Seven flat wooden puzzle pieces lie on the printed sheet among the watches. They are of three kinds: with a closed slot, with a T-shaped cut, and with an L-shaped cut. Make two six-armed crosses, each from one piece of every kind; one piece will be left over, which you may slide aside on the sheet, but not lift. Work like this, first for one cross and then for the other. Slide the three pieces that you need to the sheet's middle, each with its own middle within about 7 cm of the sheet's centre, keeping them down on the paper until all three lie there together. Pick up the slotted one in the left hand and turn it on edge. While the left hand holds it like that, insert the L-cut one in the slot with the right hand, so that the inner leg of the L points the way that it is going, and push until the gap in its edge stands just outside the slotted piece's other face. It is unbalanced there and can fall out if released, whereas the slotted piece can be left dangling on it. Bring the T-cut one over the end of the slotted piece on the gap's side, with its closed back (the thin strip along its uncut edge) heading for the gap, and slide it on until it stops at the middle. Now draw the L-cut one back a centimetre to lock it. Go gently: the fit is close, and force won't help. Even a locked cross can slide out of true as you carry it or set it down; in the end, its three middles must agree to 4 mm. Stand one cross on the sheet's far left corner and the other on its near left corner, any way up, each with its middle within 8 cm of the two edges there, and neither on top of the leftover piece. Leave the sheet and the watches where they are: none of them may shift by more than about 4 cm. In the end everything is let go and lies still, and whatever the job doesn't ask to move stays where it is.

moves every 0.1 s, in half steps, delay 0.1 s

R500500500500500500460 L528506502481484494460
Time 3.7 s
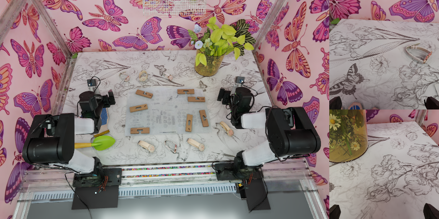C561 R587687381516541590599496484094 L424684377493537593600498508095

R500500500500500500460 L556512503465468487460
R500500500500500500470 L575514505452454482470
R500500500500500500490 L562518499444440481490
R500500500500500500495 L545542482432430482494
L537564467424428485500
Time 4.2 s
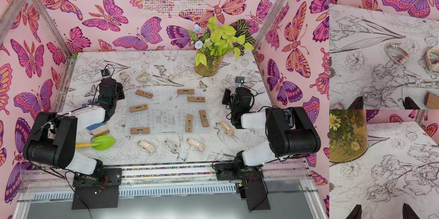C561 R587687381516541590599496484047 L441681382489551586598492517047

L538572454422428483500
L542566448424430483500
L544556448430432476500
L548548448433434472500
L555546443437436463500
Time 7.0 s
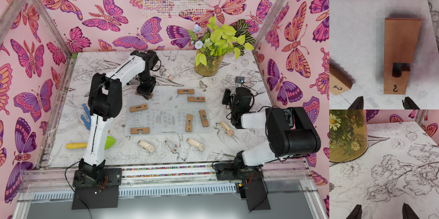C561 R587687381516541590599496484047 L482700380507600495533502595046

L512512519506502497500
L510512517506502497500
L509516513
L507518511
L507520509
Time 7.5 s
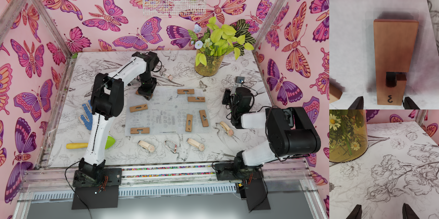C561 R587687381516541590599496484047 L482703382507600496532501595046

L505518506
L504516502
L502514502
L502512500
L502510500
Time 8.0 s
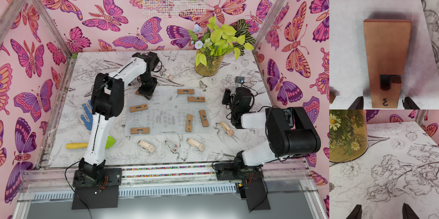C561 R587687381516541590599496484047 L483704383508600497532500595046

L502510500
L502510500
L502506500
L502504500
L502504500
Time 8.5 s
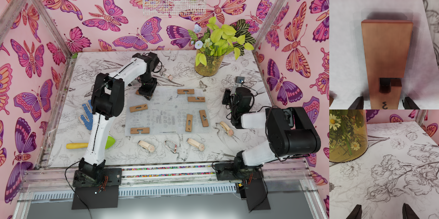C561 R587687381516541590599496484047 L483704383508600497533500595046

L502504500
L496502500
L490500503
L484500503
L480498506
L484498503
L484498503
L486498503
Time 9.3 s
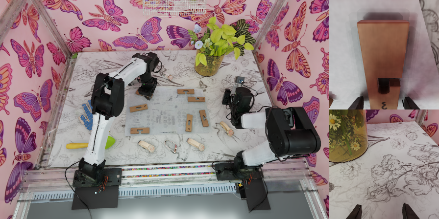C561 R587687381516541590599496484047 L483705383508600497534499594046

L486498503
L486498503
L486498503
L486498503
L488498501
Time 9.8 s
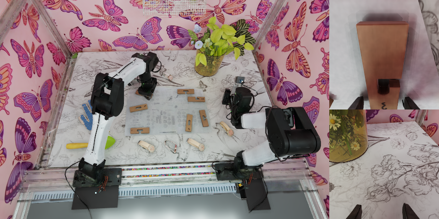C561 R587687381516541590599496484047 L483704383509600497534499594046

L490498501
L492498501
L494498501
L496498498
L496498498
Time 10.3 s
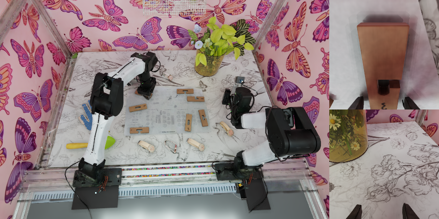C561 R587687381516541590599496484047 L482705383509600497534499594046

L496498498
L492496501
L486494501
L482494502
L480492504
L484492501
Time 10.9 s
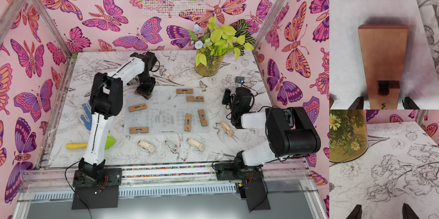C561 R587687381516541590599496484047 L480704384509600497533500594046

L492492499
L498492498
L502492496
L504492498
L504492498
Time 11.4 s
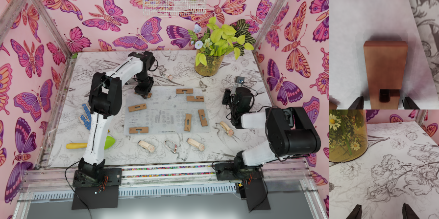C561 R587687381516541590599496484047 L478704384507600497533500594046

L504494498
L506494497
L502496498500500500492
L500498500500500500492
L500498500500500500472
L502498502500500500476
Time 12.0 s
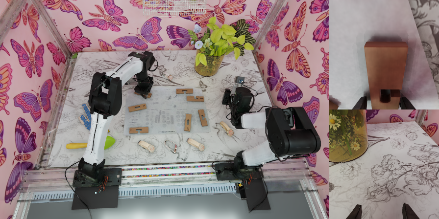C561 R587687381516541590599496484047 L478704384507600497533501594033

L504498504502500498487
L504498504502500498488
L504498504502500498488
L504498504
L514496499499512494490
L522494494499524488490
L533494485497538488490
L544494480499550488490
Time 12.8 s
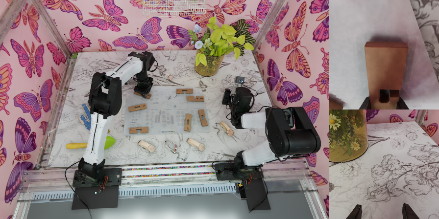C561 R587687381516541590599496484046 L477704383506600495538502592027

L556494475499562488490
L566496470501570490490
L571496466501580490490
L569498468501586492490
L566498470499592492490
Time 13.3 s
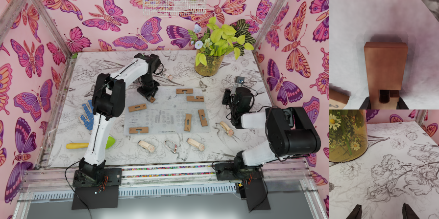C561 R587687381516541590599496484046 L485704377506599491570502572027

L562502470499596494490
L557510469498600496490
L553514465498602498490
L552512469498606498490
L550510474500608498490
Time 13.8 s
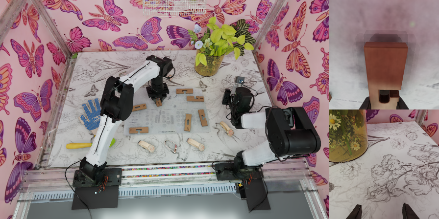C561 R587687381516541590599496484046 L495702371502599487598501521027

L548510480500608498490
L545512482500608498490
L543512484500606498490
L541514486500604500490
L539512491500600500490
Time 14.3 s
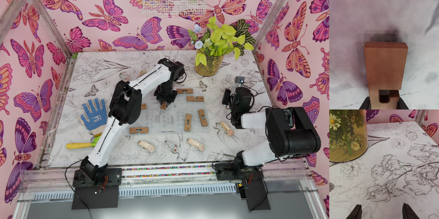C561 R587687381516541590599496484046 L504702366495599488591500458027

L540512494500598498490
L534512497498592498490
L532512499498586498490
L528512502500578498490
L528514500500572500490
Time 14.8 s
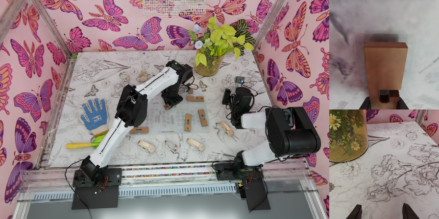C561 R587687381516541590599496484046 L509702365489599492555499417027

L526516502500562496490
L524518504501554492490
L522518504501538492490
L520514504503524492490
L523504506503514492490
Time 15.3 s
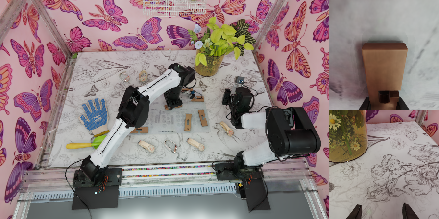C561 R587687381516541590599496484046 L510704365486599494526498403027

L522504504503508492490
L522502502501506492490
L522502502501504492490
L522502500501502492490
L520502500501502494490
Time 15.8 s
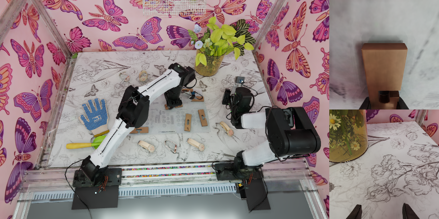C561 R587687381516541590599496484046 L510704365487599496522499402027

L514502499
L508502499
hold
hold
hold
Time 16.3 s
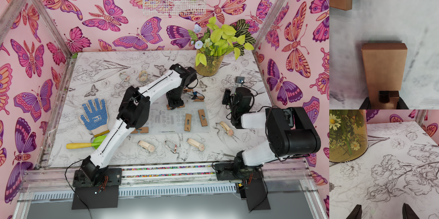C561 R587687381516541590599496484046 L513704365489599497521499402027

hold
L498500502500498500519
L498500502500498500519
L498500502500498500514
hold
hold
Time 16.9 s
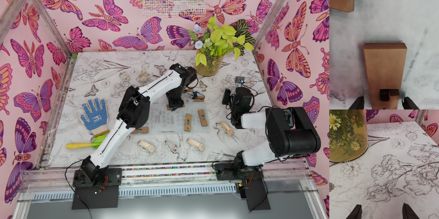C561 R587687381516541590599496484046 L513704365490599497521499402045

hold
R480466504486480497500 L498474498
R459432508471462492500 L498446498
R441400513461446491500 L492438497500500498500
R433400510455436488500 L479446490498500498500
R429464488438432485500 L426464478498500482500
R429520470428430484500 L384452480504498459500
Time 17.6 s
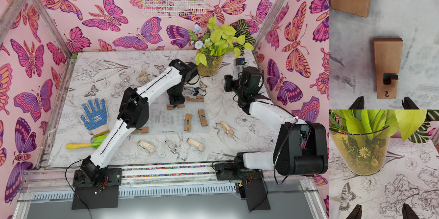C561 R580666388497549587599491508046 L513698365491600497521499402045

R427550464424428485500 L359438498520496434500
R427552466428428484500 L381430541540496410500
R427538470436428482500 L394456546546502406500
R429524470444428481500 L397478533542508410500
R425518468450428474500 L398502523541512414500
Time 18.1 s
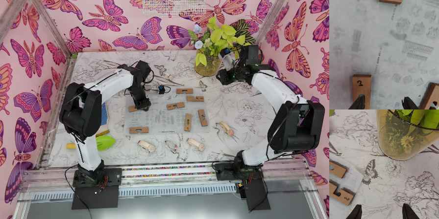C561 R569668390475579557587492549046 L477693358524597499530492405045

R427516466453428470500 L399510519541514416500
R431516466459428463500 L445498517537516439500
R439516467462430457500 L493484517533520459500
R447526467466430451500 L529472515528522475500
R453536468465432449500 L529478506519516484500
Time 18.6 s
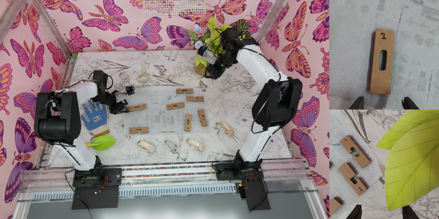C561 R555669392473592530561492579046 L457697360556582511531492405045

R459570467467432447500 L518486500511510491500
R463596469467432445500 L514490497507506493500
R465624471467432445500 L510492495506504495500
R464634479469432445500 L506494495
R482592483478450460500 L502492500
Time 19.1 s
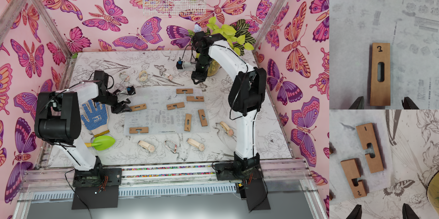C561 R541685393496600507516494599046 L460696360562578513524497403045

R500544482486470473500 L500494502
R515502483493486487500
R515484489495492492500
R513486489495494494500
R511486487495496494500
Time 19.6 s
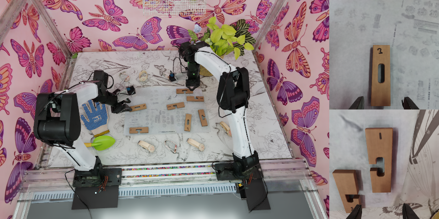C561 R537695392508600501499499600046 L461695361562577514523499403045

R509488487496498496500
R507492489
R504492496
R500492498
R500492500
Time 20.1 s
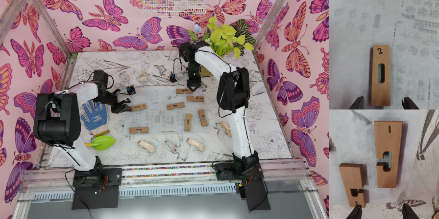C561 R539695390510599499497502600046 L461695361562577514523499403045

R498494502
R500496502
R500496502
R498496502
R498496502
R498496502
R498496502
R498496502
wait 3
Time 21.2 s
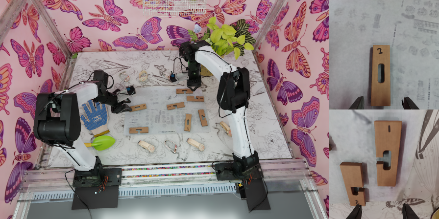C561 R539694390510599499497501600046 L461695361562577514523499403045

hold
R496520502 L498518504
R494536505 L499530508
R492548505 L499540512
R496554500 L499544512
R496554500 L499540508
R498554498 L499534506
R498548498 L499526506
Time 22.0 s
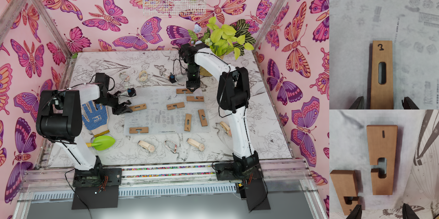C561 R538697391509600501497499600046 L461700361562577514523498403045

R499550494494502497500 L499520506
R501552494494502497500 L499516506
R503556490492502497500 L498514504
R505562490492502497500 L498514504
R503556490492502497500 L498514502
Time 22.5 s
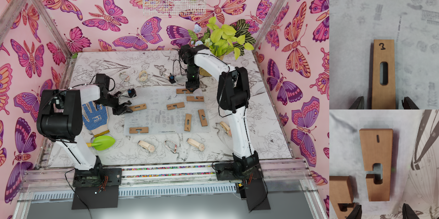C561 R538700392508600503498497600046 L461701362562577514523499403045

R501550490492502497500 L498512502
R501544490492502497500 L500506502
R503544488492502495500
R503544488490502495500
R505544488490502495500
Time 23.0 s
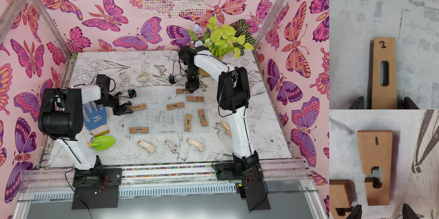C561 R538701392508600503498497600046 L461702362562577514523499403045

R505542488490500495500
R505534490492500497500
R503520494
R500506498
R500504498
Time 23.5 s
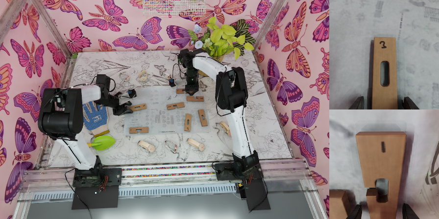C561 R538706391510600499498501600046 L461702362562577514523499403045

R500504498
R500504498
R500504498
R500504498
R500504498
R500504498
R500500498500500500492 L500500500500500500493
R500496500500500500492 L500500500500500500493
R500498498500500500471 L500500500500500500472
R502498498500500500476 L500500500500500500476
R502498496498500500487 L500500500500500500487
R500498496498500500489 L500500500500500500488
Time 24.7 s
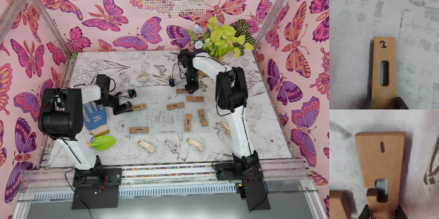C561 R538705391510600500498500600027 L461702362562577514523499403027

R500498496498500500489 L500500500500500500488
R500498496500500500489
R487496489499488494490 L521498490498490504490
R470492483499474490490 L546496478497482508490
R450492474499454490490 L577496461497468508490
R429494464499436492490 L594496454499456506490
R416494463498424496490 L597496459498440504490
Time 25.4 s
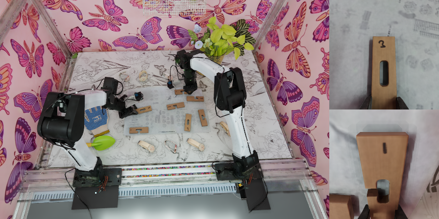C561 R534705390512599501488500599027 L470703356559579516528498404027

R417494465500418496490 L596496469500430502490
R425494470500416498490 L587496480500424500490
R430494476500418498490 L573496488502422500490
R442496483498426502490 L548500498502428496490
R453498488494436505490 L526504504505434493490
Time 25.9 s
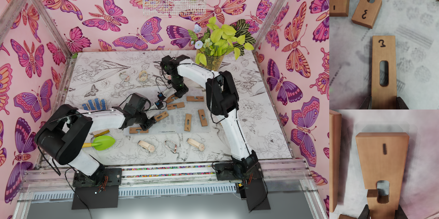C561 R520705384512599507445501583027 L492703345550580532554500416027

R467498493494454505490 L505504512505450493490
R475498494496470504490 L493504515504466496490
R477498494496482504490 L487504513502478500490
R479498492496488504490 L489504509500486500490
R479498492496490504490 L491504507500490502490
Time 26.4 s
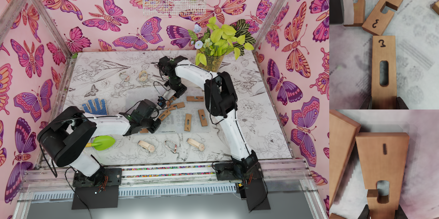C561 R518705383511599508430502571027 L495703345545578543570499429027

R479498492496490504490 L491504507502492502490
R481498492498492504490 L492504505502494502490
R487498493 L494504503
R495498494 L494504501
L496504498
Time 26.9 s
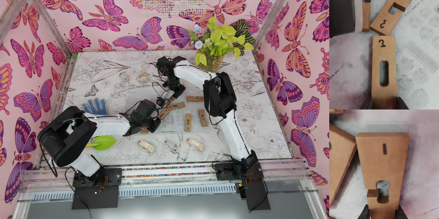C561 R515705383508599507427501568027 L494703346543578546573500432027

L498504498
L498504496
L498504496
L498504496
R502498500500502500519 L498504496
R502498500500502500519 L498504498
R502498500500502500515 L498504498
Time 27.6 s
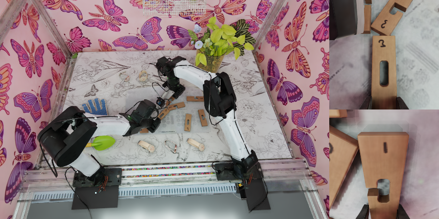C561 R515706382508599507426501568031 L494703347543578546573500432027

R500498504 L498504498
R500498504 L498504498
R500498504 L498504498
R500470504 L498504498
R500442504 L498504496
R502432504500502502500 L498504496
R504430502498504502500 L498504498
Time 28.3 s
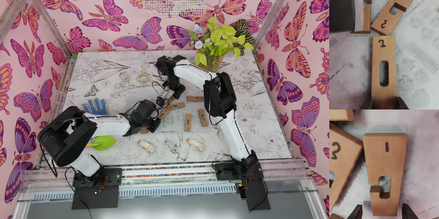C561 R514703382507600506426501568045 L494703347543578546573500432027

R519452484485516515500 L498504498
R532464473474528526500 L498504498
R541470464465540539500 L498504496
R544458472464548549500 L498504496
R534446477469550559500 L498504496
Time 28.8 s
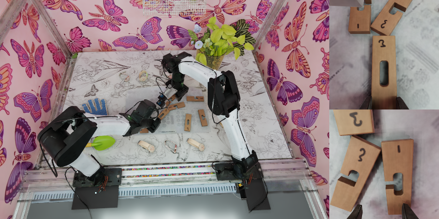C561 R518702377496599490435505576045 L494703347543578546573500432027

R516444478476552564500 L500504496
R508448477480550568500 L498504496
R505450484484550572500 L500504496
R503456490486550573500 L498504496
R504460498491552575500 L498504496
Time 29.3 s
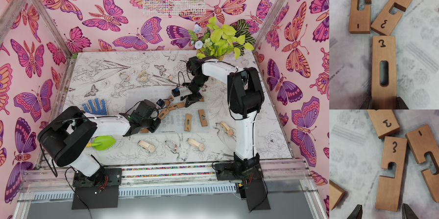C561 R527701368459588475461508592045 L494703347543578546573500432027

R495460512499538556500 L498504496
R486454525507522539500 L500504496
R477448538514510525500 L500504496
R482452528514504517500 L498504496
R490456521511504511500 L498504496
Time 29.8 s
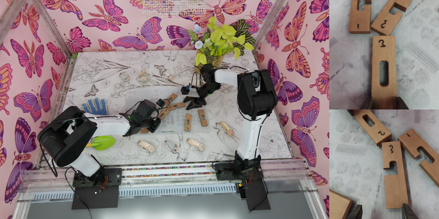C561 R529701366435573480478507597045 L494703347543578546573500432027

R493460517509504507500 L498504496
R497464514508502505500 L500504496
R499476512506502503500 L500504496
R501490510 L500504496
R502498504 L498504496
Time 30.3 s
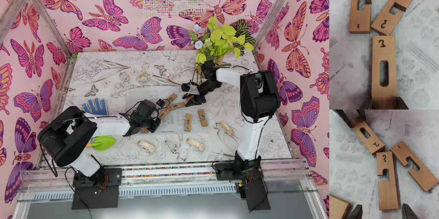C561 R527696368431571484479501598045 L494703347543578546573500432027

L498504496
L498504496
R498514504500494498500 L500504496
R494526505500490498500 L500504496
R492536505498488498500 L500504496
R497552494494486497500 L498504496
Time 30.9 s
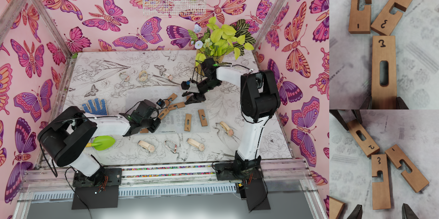C561 R526694371431571486478497598045 L494703347543578546573500432027

R499556486490488495500 L498504496
R500550482492490497500 L500504496
R501544484494492497500 L500504496
R501544486494494497500 L500504496
R499550486492494497500 L500504496
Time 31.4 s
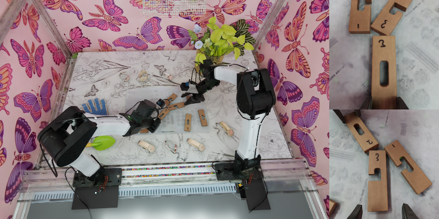C561 R526698371432571483474498597045 L494703347543578546573500432027

R499548486492496497500 L500504496
R501544486494496497500 L500504496
R499536486494496499500 L498504496
R501534484494496497500 L498504496
R500534482494496497500 L500504496
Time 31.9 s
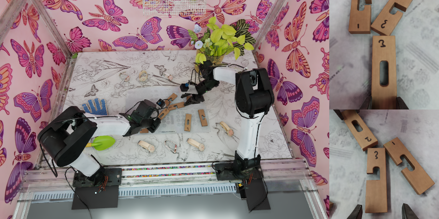C561 R526700372432571483474498597045 L494703347543577546573500432027

R500534482492496497500 L500504496
R500532482492496497500 L500504496
R501526484494496497500 L500504496
R499512490 L500504496
R500502496 L500504496
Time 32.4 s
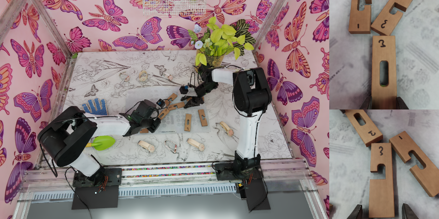C561 R526704370432571480473501596045 L494703347543577546573500432027

L500504496
L500504496
L498504496
R502498502500500500470 L498504496
R502498502500500500470 L500504496
R502498502500500500482 L500504496
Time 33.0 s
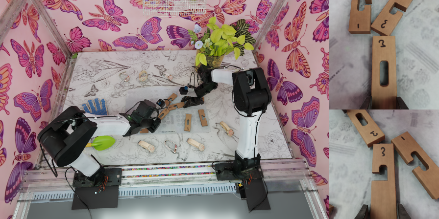C561 R526704369433571479472501596030 L494703347543577546573500432027

R502498502500500500489 L500504496
R502498502500500500489 L500504496
R502498500500500500489 L500504496
L500504496
L500504496
L500504496
L500504496
L500504496
L500504496
L500504496
L500504496
R506472497500504498490 L500504496
R510446495500508496490 L500504496
R525416486497518492490 L500504496
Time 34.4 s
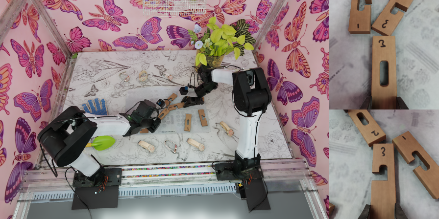C561 R526704369433571479472502596027 L494703347543578546573500432027

R534388481499526490490 L500504496
R550372470499536486490 L506476497492502495490
R561376463494542482490 L512448501485502487490
R570386456490548479490 L525424506474500474490
R574394453488552477490 L539398513468500459490
